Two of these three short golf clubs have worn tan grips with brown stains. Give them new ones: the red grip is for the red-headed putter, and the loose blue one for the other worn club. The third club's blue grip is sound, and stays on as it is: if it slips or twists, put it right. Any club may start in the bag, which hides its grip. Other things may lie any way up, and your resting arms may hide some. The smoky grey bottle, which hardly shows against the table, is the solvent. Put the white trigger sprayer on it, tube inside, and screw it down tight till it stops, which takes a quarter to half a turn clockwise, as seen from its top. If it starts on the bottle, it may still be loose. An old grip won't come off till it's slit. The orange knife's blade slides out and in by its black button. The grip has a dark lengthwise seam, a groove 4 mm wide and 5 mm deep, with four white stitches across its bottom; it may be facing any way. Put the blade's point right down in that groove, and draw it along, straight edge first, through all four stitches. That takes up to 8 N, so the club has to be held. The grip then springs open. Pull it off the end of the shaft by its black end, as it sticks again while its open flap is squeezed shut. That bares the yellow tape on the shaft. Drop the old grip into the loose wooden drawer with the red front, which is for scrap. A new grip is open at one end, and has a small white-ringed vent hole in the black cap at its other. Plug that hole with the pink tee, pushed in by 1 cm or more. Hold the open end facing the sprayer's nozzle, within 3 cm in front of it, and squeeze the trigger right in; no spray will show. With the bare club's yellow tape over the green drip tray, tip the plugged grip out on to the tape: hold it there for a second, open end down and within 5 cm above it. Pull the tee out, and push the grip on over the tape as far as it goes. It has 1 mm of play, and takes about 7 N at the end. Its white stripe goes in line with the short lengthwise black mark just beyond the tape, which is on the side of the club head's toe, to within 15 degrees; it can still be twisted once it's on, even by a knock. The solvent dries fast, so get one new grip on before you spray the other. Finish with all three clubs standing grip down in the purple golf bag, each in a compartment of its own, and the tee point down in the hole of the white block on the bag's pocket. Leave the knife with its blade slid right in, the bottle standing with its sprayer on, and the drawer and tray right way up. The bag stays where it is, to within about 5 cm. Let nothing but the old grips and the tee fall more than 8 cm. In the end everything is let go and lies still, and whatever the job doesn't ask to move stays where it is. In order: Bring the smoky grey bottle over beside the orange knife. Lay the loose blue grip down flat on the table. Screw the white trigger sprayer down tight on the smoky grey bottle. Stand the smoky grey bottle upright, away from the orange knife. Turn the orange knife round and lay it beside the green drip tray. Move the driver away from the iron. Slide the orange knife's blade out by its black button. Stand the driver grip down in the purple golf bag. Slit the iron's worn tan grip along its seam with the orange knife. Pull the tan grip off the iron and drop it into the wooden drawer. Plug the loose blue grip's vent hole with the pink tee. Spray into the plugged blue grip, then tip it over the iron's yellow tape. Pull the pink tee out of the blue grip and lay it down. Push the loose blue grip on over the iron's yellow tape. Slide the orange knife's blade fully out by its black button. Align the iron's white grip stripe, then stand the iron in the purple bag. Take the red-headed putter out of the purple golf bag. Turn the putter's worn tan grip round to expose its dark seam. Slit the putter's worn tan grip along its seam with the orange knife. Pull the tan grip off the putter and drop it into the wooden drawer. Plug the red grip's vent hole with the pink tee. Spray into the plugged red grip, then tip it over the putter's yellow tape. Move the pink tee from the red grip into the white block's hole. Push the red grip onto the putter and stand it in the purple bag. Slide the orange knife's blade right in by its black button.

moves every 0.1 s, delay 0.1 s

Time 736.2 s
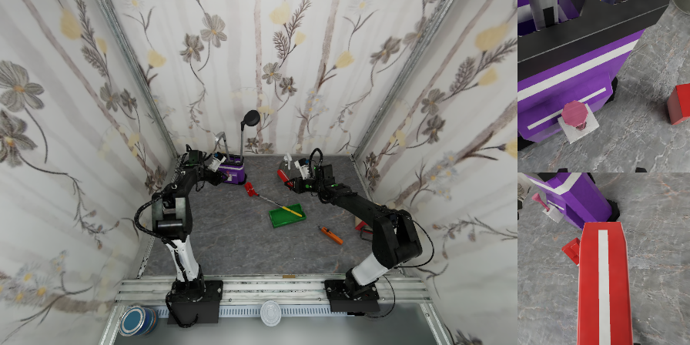C551 R534679384429552548570549552027 L460694400556571543577476440035

L517494482482480493500
L516493483483479494500
L516493484483478494500
L517493484482478494500
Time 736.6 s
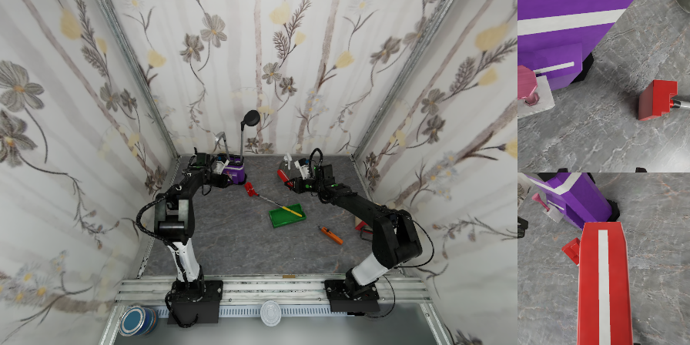C551 R534679384429552548570549552027 L466697394554576537583461461035

L518493486482477495500
L520491487483477496500
L521490488483477496500
L523488490484476497500
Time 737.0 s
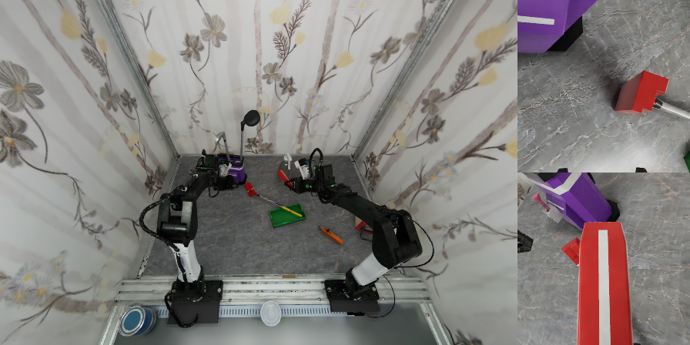C551 R534679384429552548570549552027 L473700389551580531586451486035

L524485492484475497500
R509506494499497493490 L527482495485474498500
R519512489498493486490 L528480498486474498500
R526516481496489480490 L529482498486473499500
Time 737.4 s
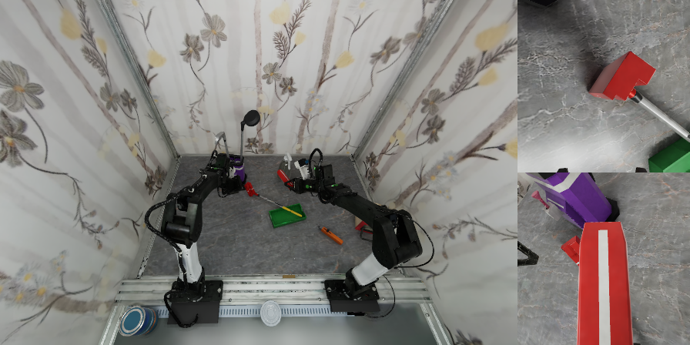C551 R535681382430555546571546554027 L483699385547584526585449512035

R531515477496487477490 L528488495485472500500
R532511470495484477490 L528492493484471500500
R533511464493483477490 L527495491484471501500
R534509459491481478490 L526495490485470501500
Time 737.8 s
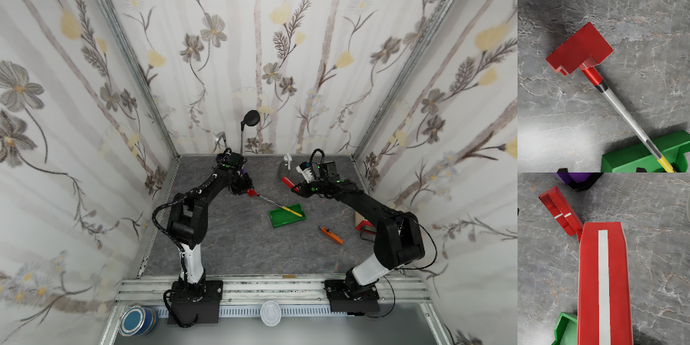C551 R544684377437569536571533562027 L494696382543587523579452538035

R534508455490480480490 L526493490486470502500
R524507463491484485490 L516493494491476502500
R522504460490484487490 L514493494492477502500
R520500461490484489490 L512494494493478502500
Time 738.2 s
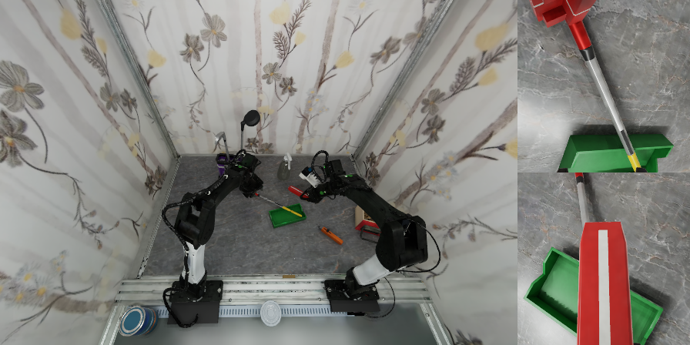C551 R551685367444580522565525572027 L502696378538590520569458558035

R521497462490485490490 L513493494493479502500
R519495465491487492490 L514492494495481502500
R516495467491488494490 L511493495496484502500
R511496473492491495490 L506494497498487503500
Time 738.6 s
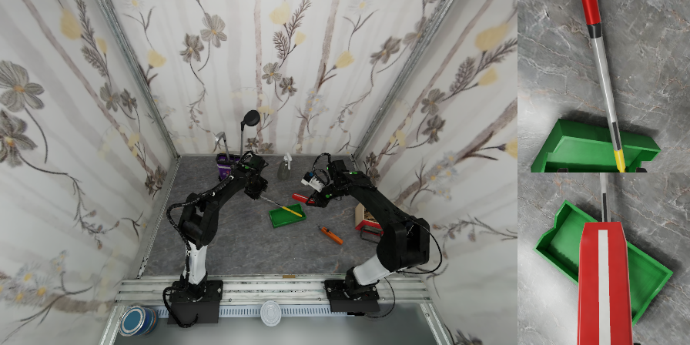C551 R556684359448585511556524579027 L507695376535592519559463571035

R510496476492493496490 L504494499498489503500
R508496478493494497490 L503494500499490503500
R508496481493495497490 L503493500500491502500
R508495482493496497490 L503493499500492502500
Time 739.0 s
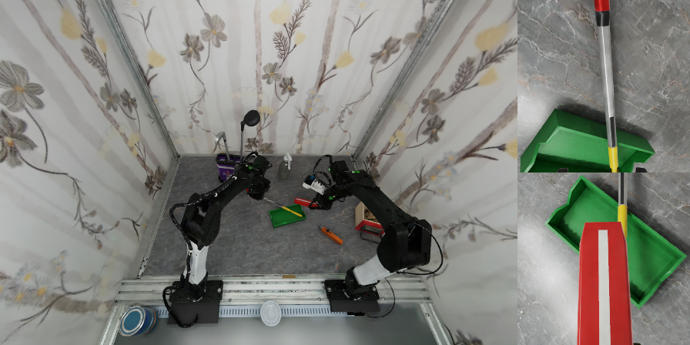C551 R558684355450586505551525582027 L509695375532593519554466577035

R508495483493496497490 L504493499500492502500
R507496484493497498490 L503493499500494502500
R506497484493498498490 L503493500501494502500
R506497485494498498490 L502494500501495502500
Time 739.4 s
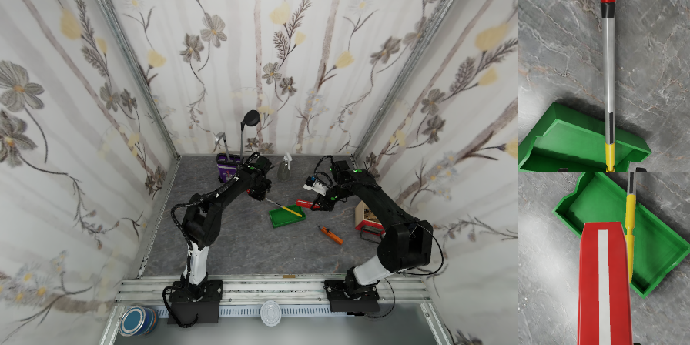C551 R559683353451587502549525584027 L510695374532593519551467579035

R505496486494499498490 L501494501501495503500
R505496487494499498490 L501494501501496503500
R504497488494500498490 L500494501501496502500
R504497490494500499490 L500494501501497502500
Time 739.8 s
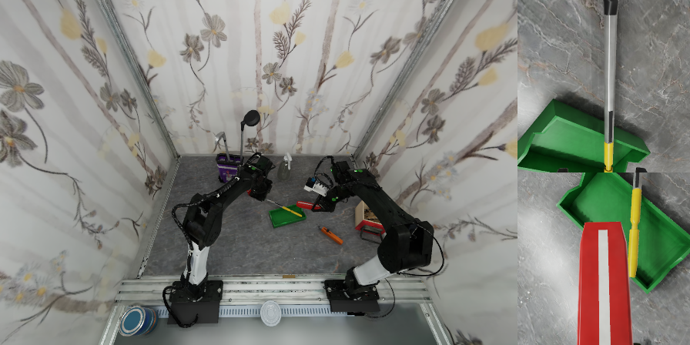C551 R560683352451587501548525584027 L511695374531593519549467581035

R504497490494500499490 L499494501502497502500
R503497491494500499490 L499494501502497502500
R503497491494500499490 L500494501502498502500
R502498491494500499490 L500494501502498502500
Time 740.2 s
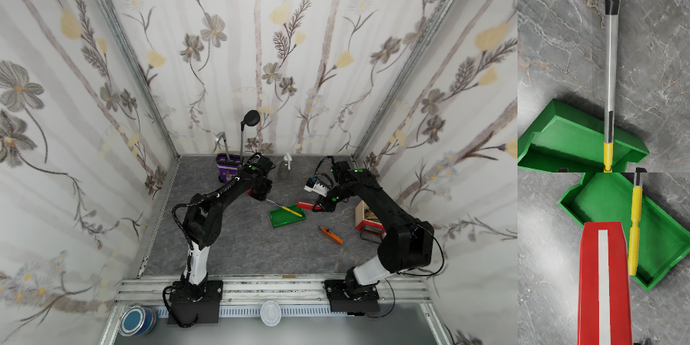C551 R560683352452587501547525585027 L511695374531593519549468581035

R502498490494501499490 L500494501502498502500
R502499490494501499490 L500494501502498502500
R502499490494501499490 L500494501502498502500
R503499490494501499490 L500494501502498502500
R502499490494501499490 L500494502502498502500
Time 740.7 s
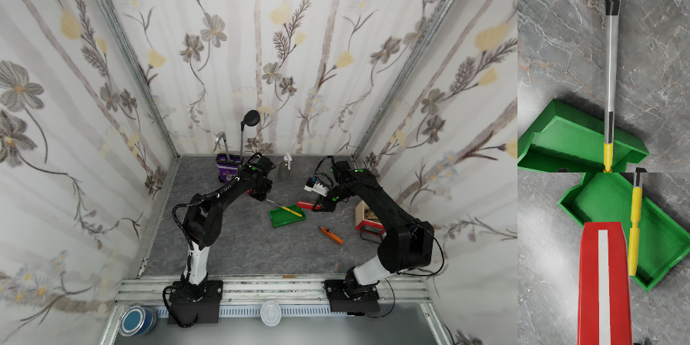C551 R560683352452587501547525585027 L511695374530593519549468581035

R502499490494501499490 L499495502
R502499490494501499490 L498496502
R503499491494501499490 L498498500
R502499490494501499490 L499498500
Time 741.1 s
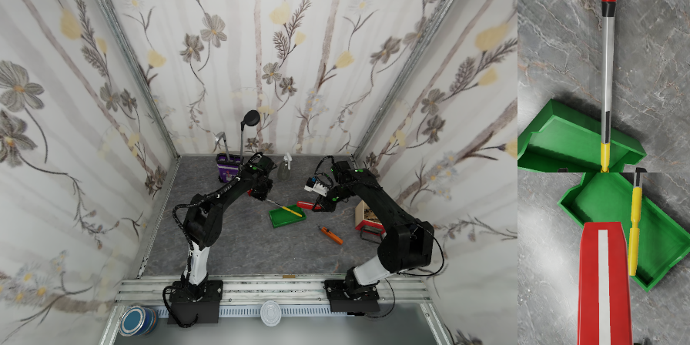C551 R560683352452587501547525584027 L511694374529594520548468581035

R502499491495501499490 L499498500
R502498493495501499490 L499498500
R502499493495501499490 L500498500
R502499493495501499490 L499498500
R502498493495501499490 L499498500
R502499493495501499490 L500498500
R502499493495501499490 L500498500
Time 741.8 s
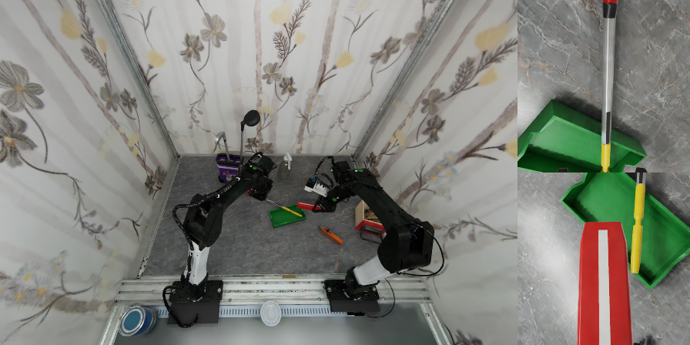C551 R560683351452588500547526584027 L511694374529594520548468582035

R502499494496501499490 L500498500
R502499494496501499490 L500498500
R502499494496501499490 L500498500
R502499494496501499490 L499498500
R502499494496501499490 L499498501
R502498494496501499490 L500498501
R501499496497501500490 L500498501
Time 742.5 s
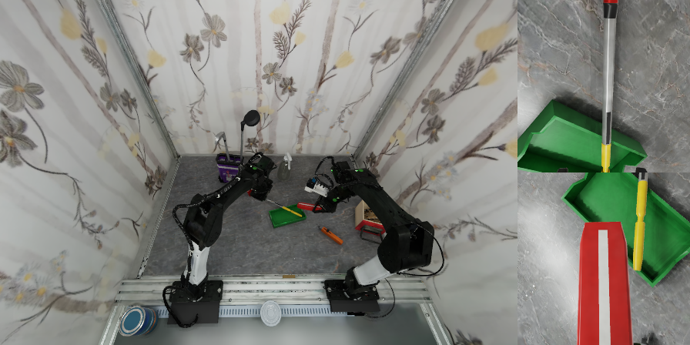C551 R560682350452588499547527584027 L511694374528594520548468582035

R501500498 L500498501
hold
hold
hold
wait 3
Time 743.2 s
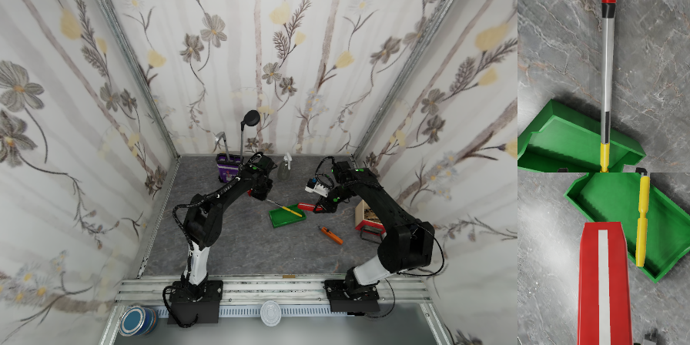C551 R561682350452588498548528583027 L511693374528594521548467581035

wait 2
L505513503
L510527507
L511530507
L513542508
L512545507
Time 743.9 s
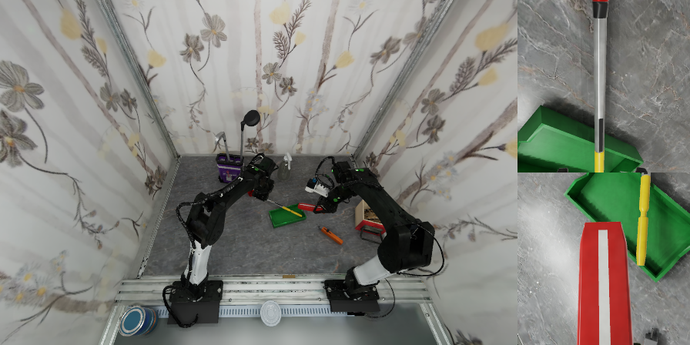C551 R561682350452588498548528583027 L514699376529593521548467581035

L510538507
L509536506
L508531506
L508530505
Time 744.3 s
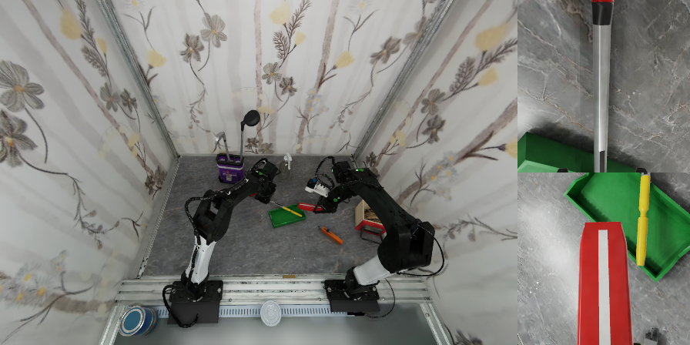C551 R561682350452588498548528583027 L516708379529593521548467581035

L507530503
L505526501
L503522500
L502520499
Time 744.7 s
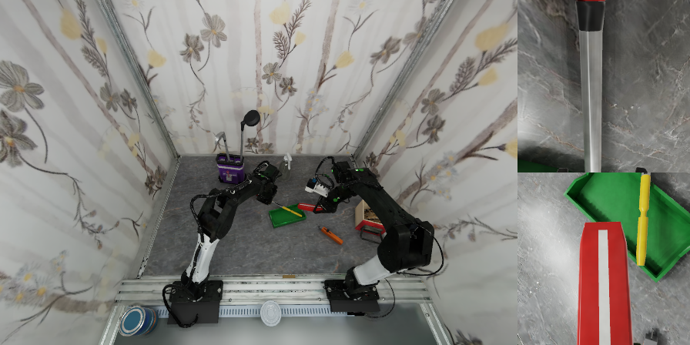C551 R561682350452588497548528583027 L518713380529593522548466581035

L502521499
L502522498
L502523498
L501522498
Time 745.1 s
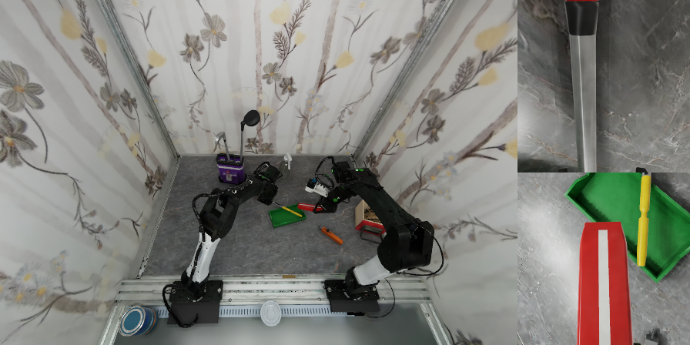C551 R561682350452588497548529583027 L519715381529593522548466581035

L501518497
L500515497
L500513497
L499513496
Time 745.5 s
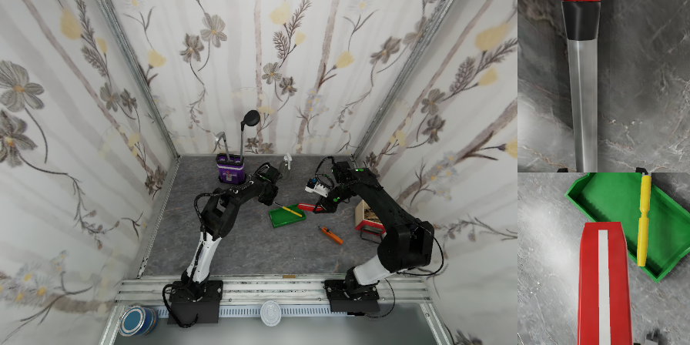C551 R561682350452588497548529583027 L520717381529593522548466581035

L499513496
L499513496
L499513496
L499513496
L499513496
L498512496
L498508496
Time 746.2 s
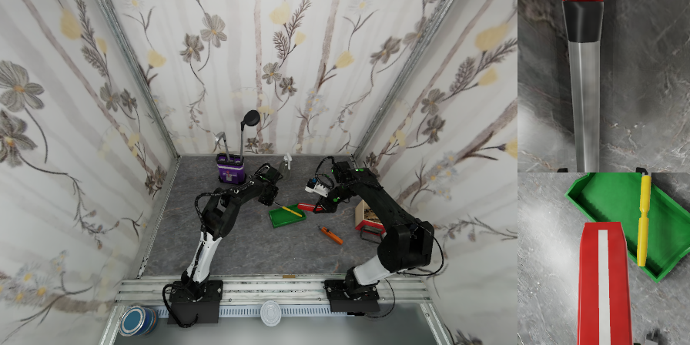C551 R561682350452588497548529583027 L520719381529593521548467581035

L499503498
hold
hold
L500500500500500499465
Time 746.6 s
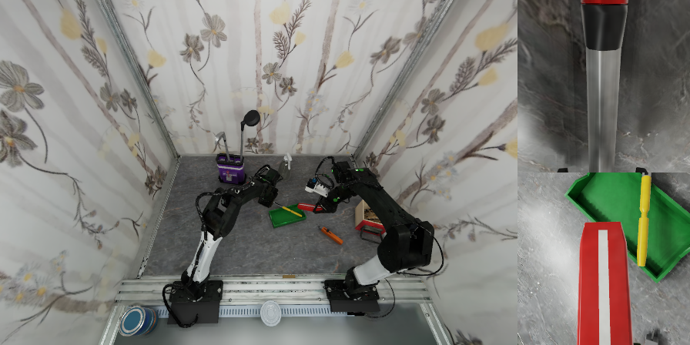C551 R561682350452588497548529583027 L519720380528594521548467581035

L500500500500500500465
L500499500500500500486
L500499500500500500489
L500499500500500500489
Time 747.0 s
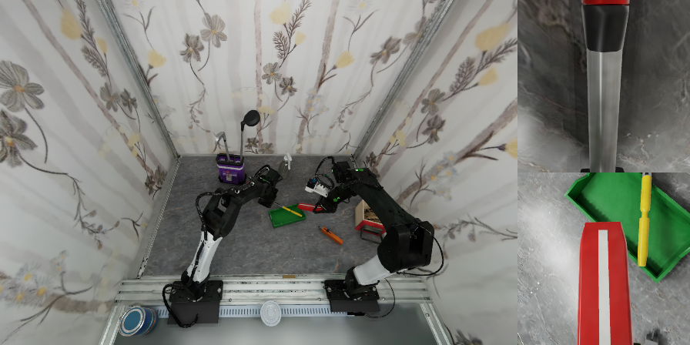C551 R561682350452588497548529583027 L519720380528594521548467581012

L500499500500500500489
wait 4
L498484499499500500490
L496469498498499500490
L497467499
L492464498496498500490
L487464496493497500490
L481466492489495500490
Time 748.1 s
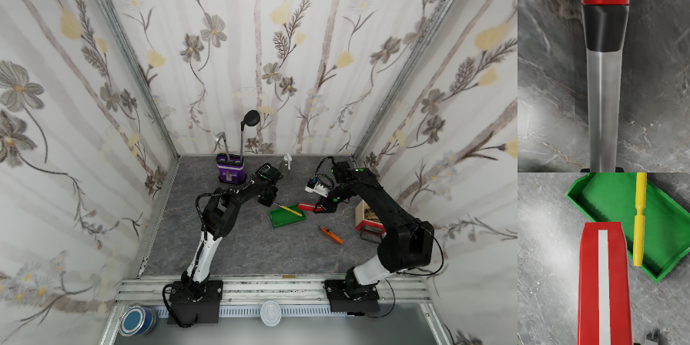C551 R561682350452588497548529583027 L518716379525595516548473584012

L475471490486494500490
L471477486483493501490
L470480482482493501490
L472484479481493501490
